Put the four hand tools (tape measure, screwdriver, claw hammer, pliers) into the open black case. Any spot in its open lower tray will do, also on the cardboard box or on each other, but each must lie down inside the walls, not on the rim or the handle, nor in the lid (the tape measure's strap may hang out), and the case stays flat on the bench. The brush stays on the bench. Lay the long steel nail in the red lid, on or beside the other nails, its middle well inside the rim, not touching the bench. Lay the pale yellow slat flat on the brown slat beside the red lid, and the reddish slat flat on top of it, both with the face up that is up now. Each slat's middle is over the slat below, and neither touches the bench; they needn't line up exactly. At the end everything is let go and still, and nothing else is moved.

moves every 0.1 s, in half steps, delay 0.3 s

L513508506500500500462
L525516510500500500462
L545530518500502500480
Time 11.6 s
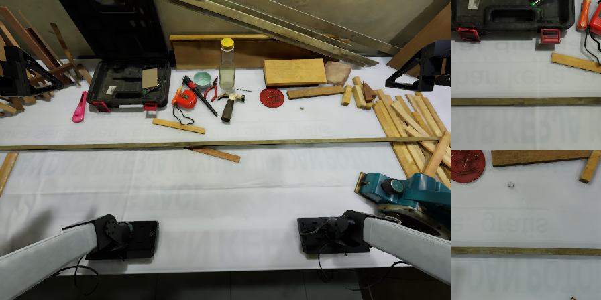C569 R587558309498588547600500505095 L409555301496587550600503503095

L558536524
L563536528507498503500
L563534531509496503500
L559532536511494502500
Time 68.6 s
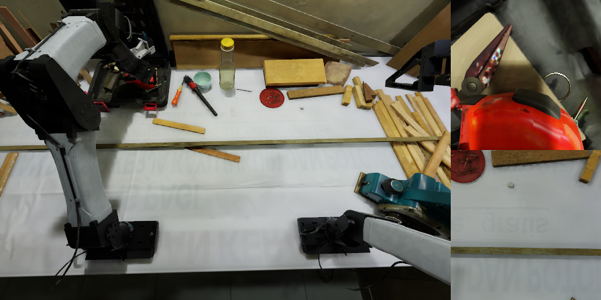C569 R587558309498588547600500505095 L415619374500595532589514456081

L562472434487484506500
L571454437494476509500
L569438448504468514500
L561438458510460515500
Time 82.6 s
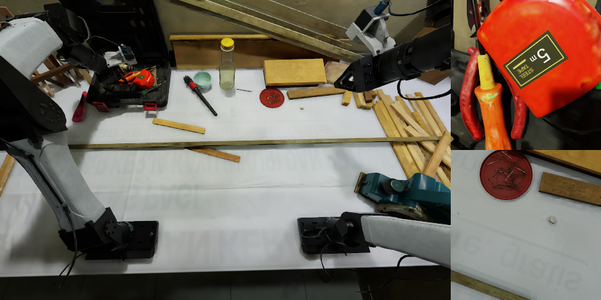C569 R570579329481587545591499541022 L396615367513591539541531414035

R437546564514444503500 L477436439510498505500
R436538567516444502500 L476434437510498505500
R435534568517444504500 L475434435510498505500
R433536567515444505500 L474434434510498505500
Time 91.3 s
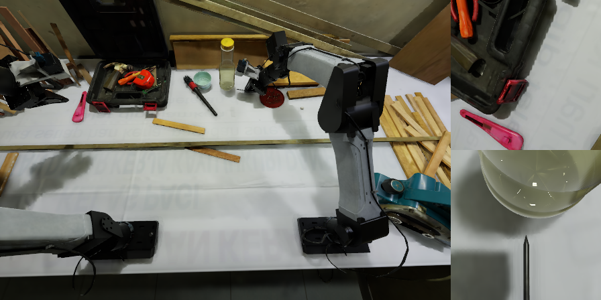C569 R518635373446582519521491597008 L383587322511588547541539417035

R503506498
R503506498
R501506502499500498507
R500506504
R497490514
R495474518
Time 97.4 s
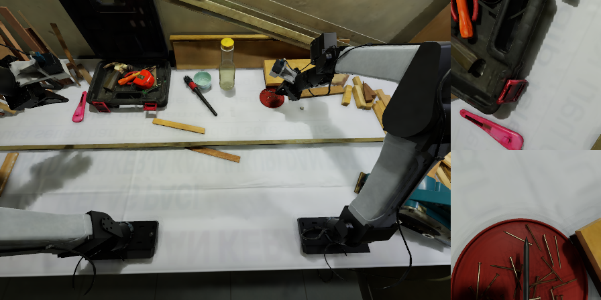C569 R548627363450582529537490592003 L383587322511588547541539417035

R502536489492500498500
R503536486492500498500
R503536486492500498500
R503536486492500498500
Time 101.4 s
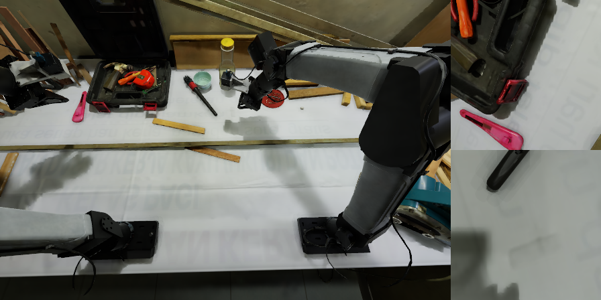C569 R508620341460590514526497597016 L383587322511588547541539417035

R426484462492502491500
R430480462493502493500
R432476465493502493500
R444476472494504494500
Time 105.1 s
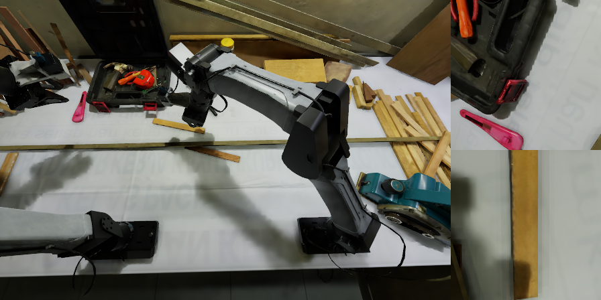C569 R468620323469595505520502598050 L383587322511588547541539417035

R476540511
R481542507
R483536506
R484528508
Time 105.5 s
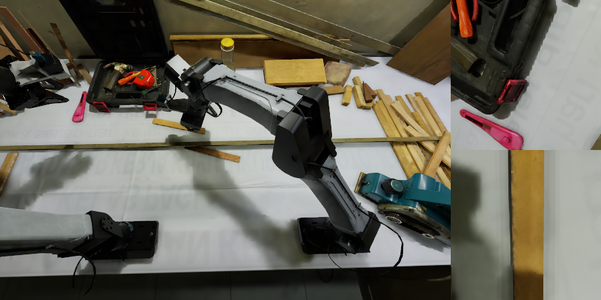C569 R465626323469595505521502598050 L383587322511588547541539417035

R487524509
R487524509
R488524508
R489524505
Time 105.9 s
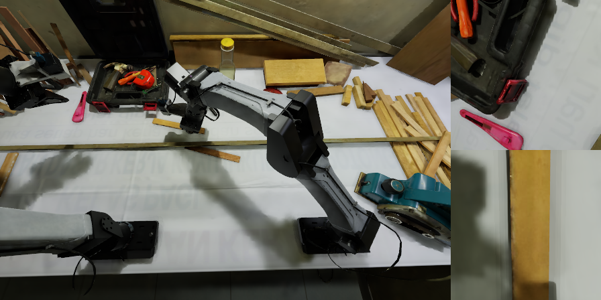C569 R464631323469595505521502598050 L383587322511588547541539417035

R491522504
R492516503
R493514504
R496512505
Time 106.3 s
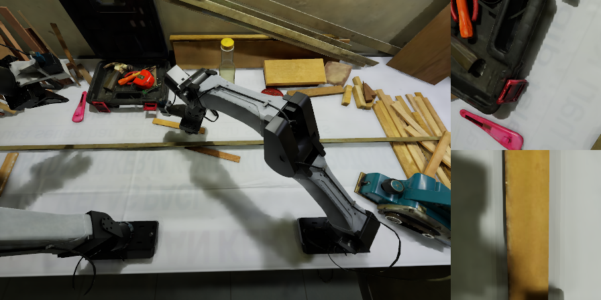C569 R463633324469595505521501598050 L383587322511588547541539417035

R496512505
R496512505
R498512504
R497510502
R498506501
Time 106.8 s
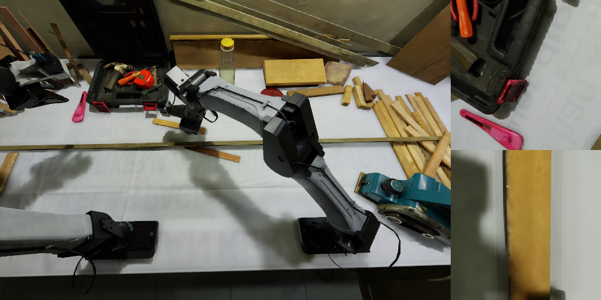C569 R462633324468595505521501598050 L383587322511588547541539417035

hold
hold
hold
hold
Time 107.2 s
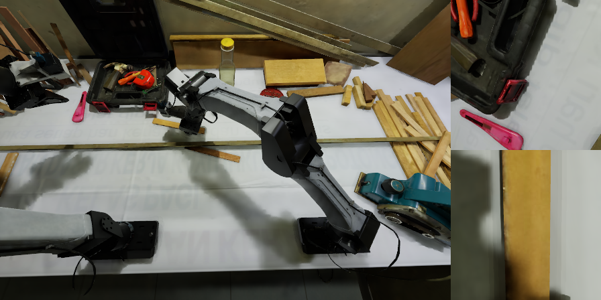C569 R462635324468595506521501598050 L383587322511588547541539417035

hold
R502502499500498500461
R502502499500498500461
R502502499500498500479
R502502499499498498489
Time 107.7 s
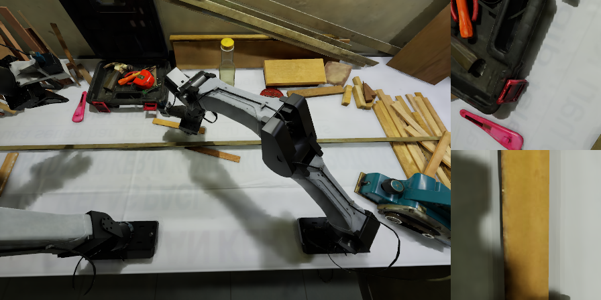C569 R461634324468595506521501598041 L383587322511588547541539417035

R502502499499498498489
R502502499499498498489
hold
hold
hold
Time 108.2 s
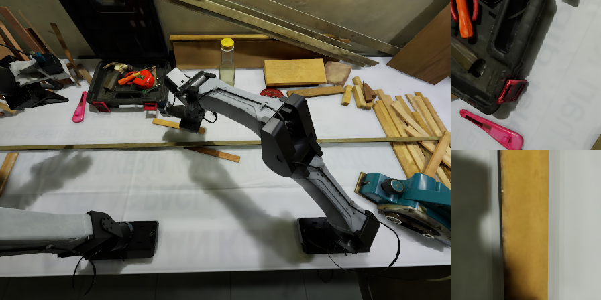C569 R461634324468595506521501598023 L383587322511588547541539417035

hold
R503502498
R503502498
R503502498
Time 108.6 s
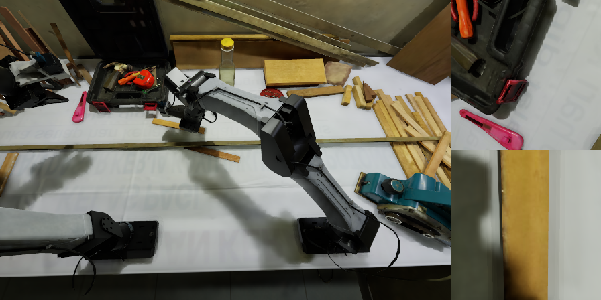C569 R461634324468595506520501598023 L383587322511588547541539417035

R503502498
R503502498
R503502498
R503502498
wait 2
R502490496
R502478496
R502456499
R500436500
R507418503502506503490
R516410502501510502490
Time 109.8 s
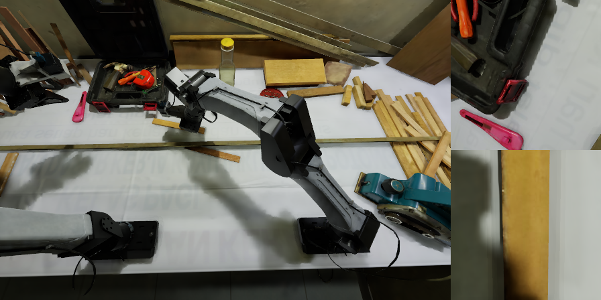C569 R462634324469595505520501598023 L383587322511588547541539417035

R544420495498520501490
R561406499502528503490
R564402507506532506490
R558400524513540513490
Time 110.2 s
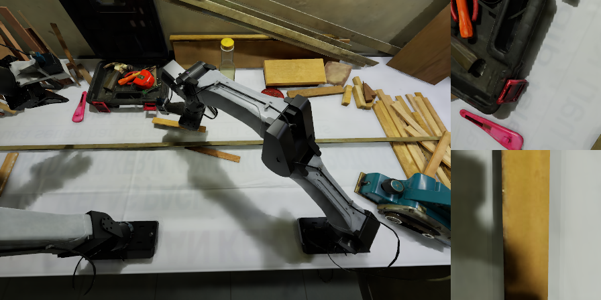C569 R464629322472596502521504598023 L383587322511588547541539417035

R557418530515546512490
R551438524511542510490
R552444529511546510490
R557446530513552509490
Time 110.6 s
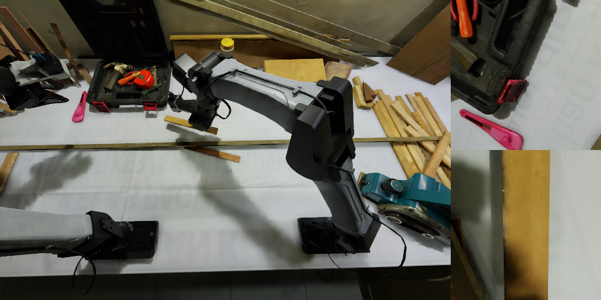C569 R477622318477597501534507594023 L383587322511588547541539417035

R569446527512558507490
R569440534514562507490
R564442537514562507490
R564448537514564507490
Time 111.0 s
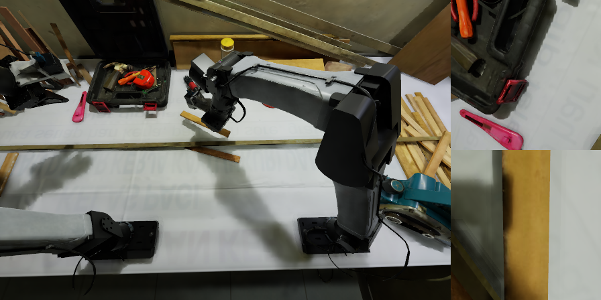C569 R489621317481598503553508585023 L383587322511588547541539417035

R564454537513564506490
R566456536512564504490
R563456538514564503490
R563456538514564503490
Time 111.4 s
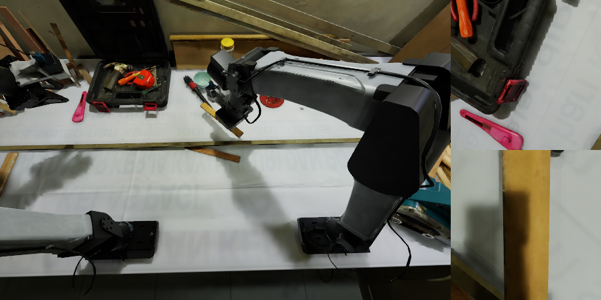C569 R502619319485599507575506566023 L383587322511588547541539417035

R564458537514564503490
R566458536516564502490
R569460537514564500490
R567460538514564500490
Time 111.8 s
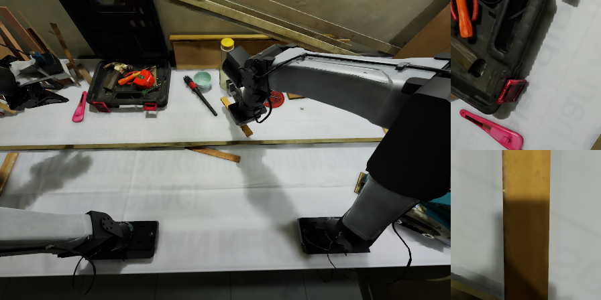C569 R512618322491599510591504542023 L383587322511588547541539417035

R567462538514564500490
R570464536516564499490
R572464534515564497490
R570462536515564497490
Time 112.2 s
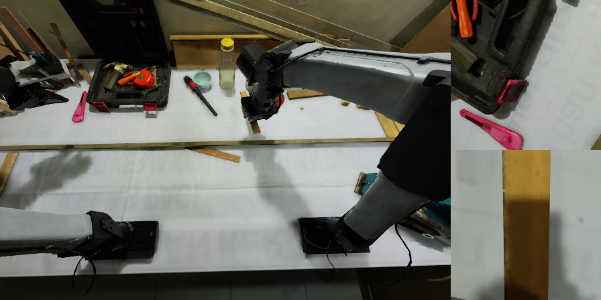C569 R522618325496599512599502514023 L383587322511588547541539417035

R570462538517564496490
R571462540517564496490
R571462544518564495490
R571462547520564494490
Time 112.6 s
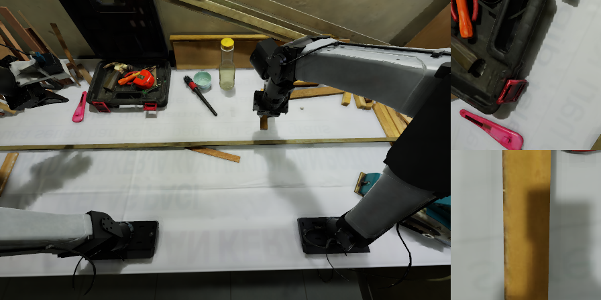C569 R533618329502599513599500485023 L383587322511588547541539417035

R570464553520562494490
R572472553519562493490
R573478555516562492490
R575486554515564490490
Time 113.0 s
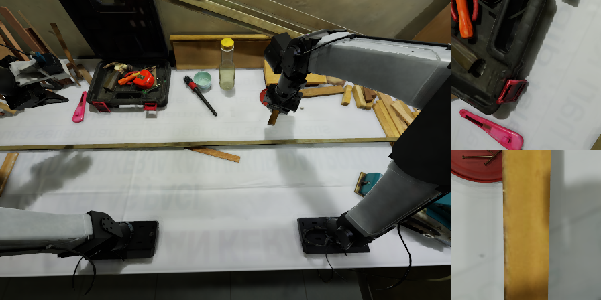C569 R543617333508599513590499457023 L383587322511588547541539417035

R576488556515564490490
R579486556514562489490
R582486561516562487490
R585488566516562487490
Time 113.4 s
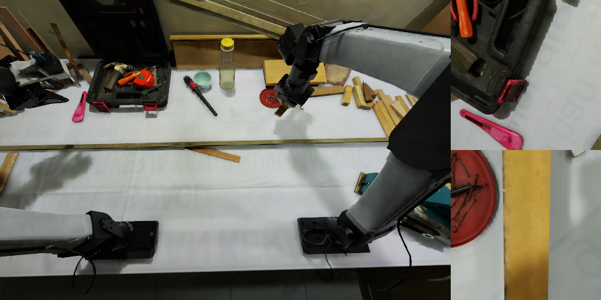C569 R553616339514598514574499433023 L383587322511588547541539417035

R563486545514546489490
R561488546511544488490
R563488550511544488490
R559488555513540487490
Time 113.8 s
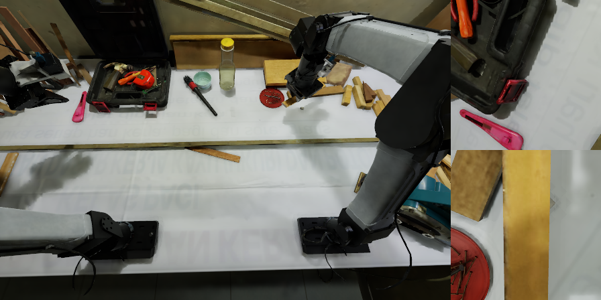C569 R564617348520597512552500415023 L383587322511588547541539417035

R568496554510540486490
R574498552509540487490
R570506557510538486490
R564516547507532486490
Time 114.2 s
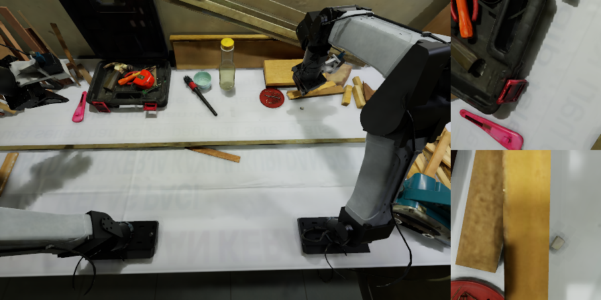C569 R571618356524597511536502407023 L383587322511588547541539417035

R550516530504526488490
R532516517504518488490
R522514508505512490490
R518510505505510490490
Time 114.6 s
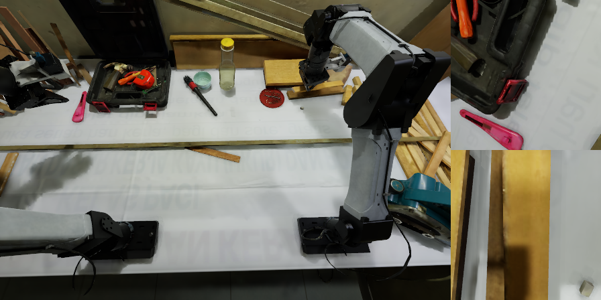C569 R579622365527596510521504402023 L383587322511588547541539417035

R515512509506508491490
R514508515510506489490
R514512515508506490490
R515514512508506490490
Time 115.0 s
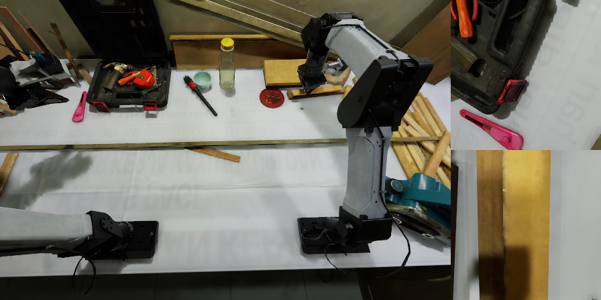C569 R580626365528596507516502401023 L383587322511588547541539417035

R514510515508506490490
R513510513508506490490
R513502513508506490490
R515500512508506490490
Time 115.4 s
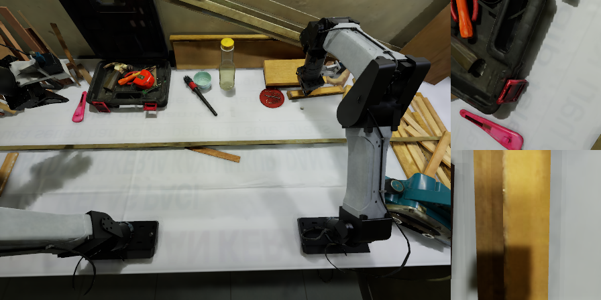C569 R580629365528596507516502401023 L383587322511588547541539417035

R515498509508506490490
R515498509505504490490
R515494509505504490490
R513492509506504491490
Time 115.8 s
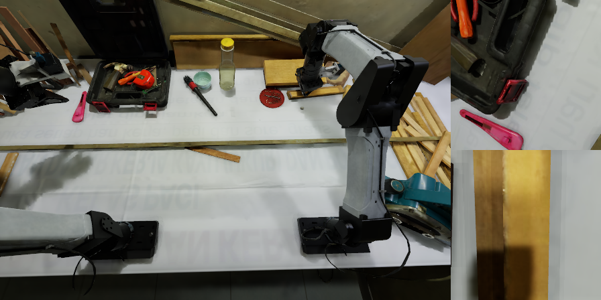C569 R580631366528596507515503401023 L383587322511588547541539417035

R511490510507504493490
R508490509506504494490
R506492506
R504494502
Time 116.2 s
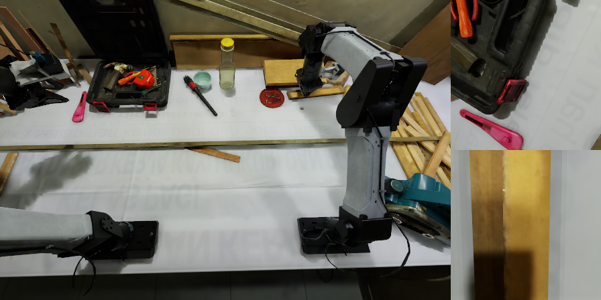C569 R581631366530595508514503401023 L383587322511588547541539417035

R502494503
R499496503
R498496501
hold
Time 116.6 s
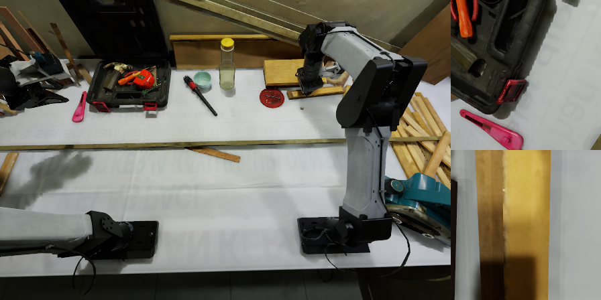C569 R582631367533594509513505401023 L383587322511588547541539417035

R500504496
R500504496
R500504496
R500504496
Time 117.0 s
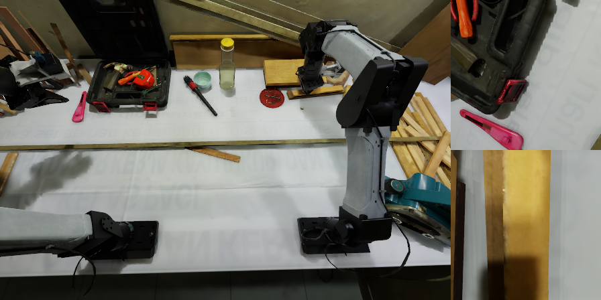C569 R582630368533594510513506401023 L383587322511588547541539417035

R501504497
R499504498
R499504498
R500498500498498501518
R501492502498498501518
R499480503500498500513
R498470504
R497454499
R498442497
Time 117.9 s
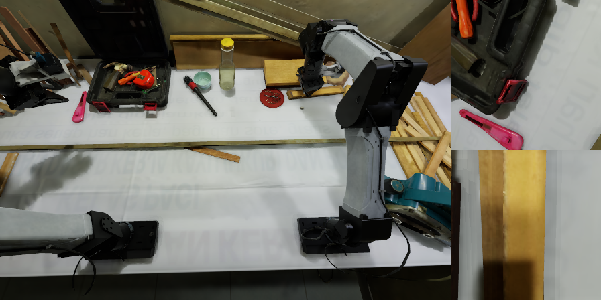C569 R582629367533594509513505401039 L383587322511588547541539417035

R485440474498494501500
R473446451495488503500
R461456428493474504500
R447438439504462507500
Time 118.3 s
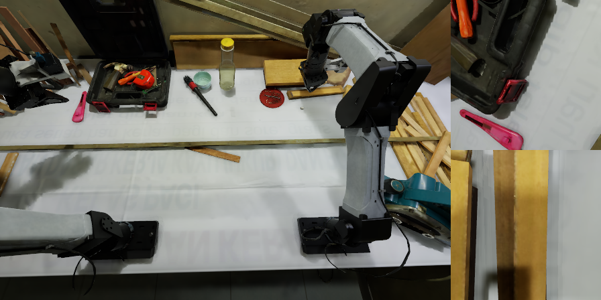C569 R582623368533594510513506401040 L383587322511588547541539417035

R439434456512452511500
R437442469514446515500
R442460473510442515500
R446470471507440515500
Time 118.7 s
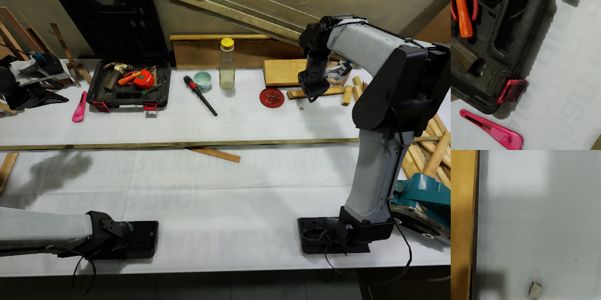C569 R578622352533594502523494403040 L383587322511588547541539417035

R446472475507440515500
R446470475507438515500
R447466480507438515500
R445468478507438515500
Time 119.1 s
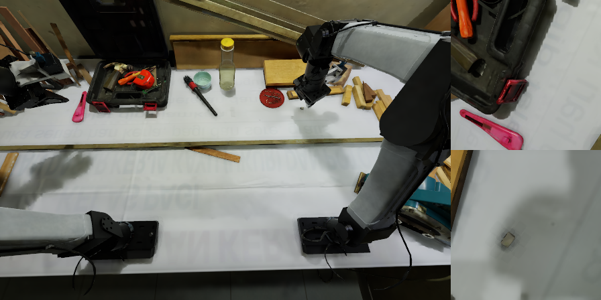C569 R572620343527596508548493412040 L383587322511588547541539417035

R445468478507438515500
R446470475507436515500
R447470477507436515500
R448472479509436513500
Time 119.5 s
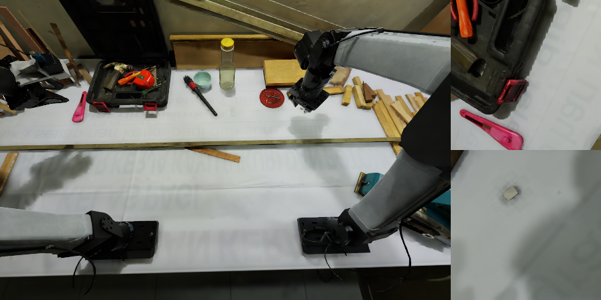C569 R566619337520597511570493429040 L383587322511588547541539417035

R447472480509436513500
R445474478509436513500
R445472478509436513500
R445472478509436513500
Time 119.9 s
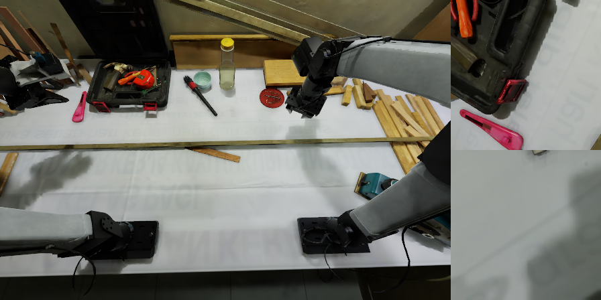C569 R560618330514598513588494452040 L383587322511588547541539417035

R445472478510436515500
R445474478510436515500
R444474476511436514500
R444474476511436514500
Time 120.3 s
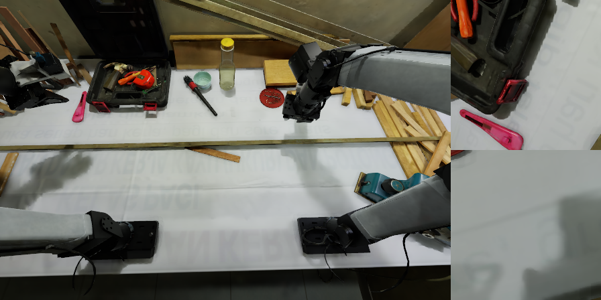C569 R555618324507599514598496480040 L383587322511588547541539417035

R442474476511434514500
R443474477513436516500
R442474476513436516500
R441474474513436516500
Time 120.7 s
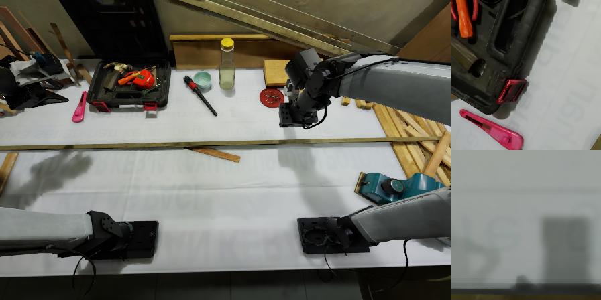C569 R549617318500599514600499509040 L383587322511588547541539417035

R438474473513436516500
R438474473512436518500
R437476472512436518500
R436476470512436518500
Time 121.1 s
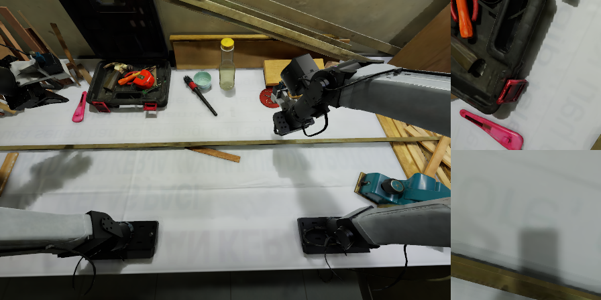C569 R544617313494599514593501537040 L383587322511588547541539417035

R432474468514436517500
R428474466515436519500
R425474465515436519500
R424474463513436520500
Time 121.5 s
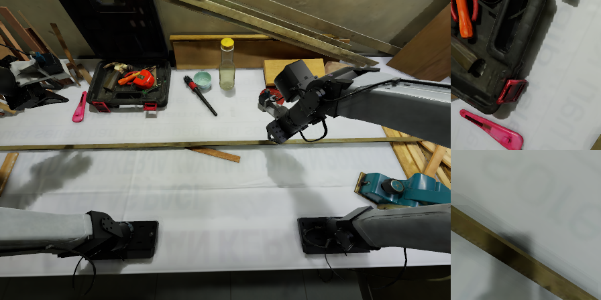C569 R537617308487599512578503562040 L383587322511588547541539417035

R419474462513438520500
R420474461513444520500
R432474468511456521500
R439474475510466520500
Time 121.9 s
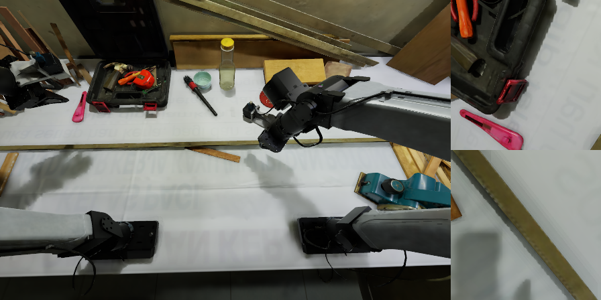C569 R528617301482598509557503582040 L383587322511588547541539417035

R446474482509474518500
R448474481509478518500
R453474485506482517500
R457474489506484517500
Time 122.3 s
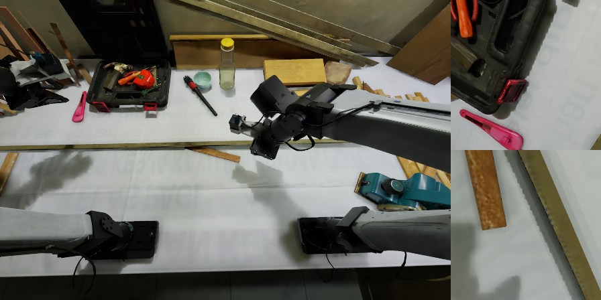C569 R521616296478597507539502592040 L383587322511588547541539417035

R459474491506486517500
R459474491506486517500
R457474492505486518500
R459474491504486517500
